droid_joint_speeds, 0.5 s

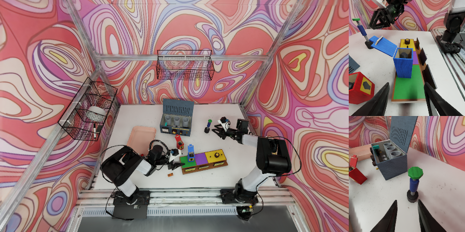R joints -8 98 46 11 -53 -34, 401 -226 108, 57 73 -39, 78 -62 -3, 36. L joints -37 94 15 56 41 16, 196 16 74, 16 -94 -30, -99 -17 0, 61. Camera -121 64 886, 64 -1 -77, -1 -100 0

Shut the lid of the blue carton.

[0.45, -0.36, -0.08, -0.61, -0.01, -0.33, 0.92, -0.10, 0.30, 0.26, 0.04, 0.01, 0.02, 0.33]
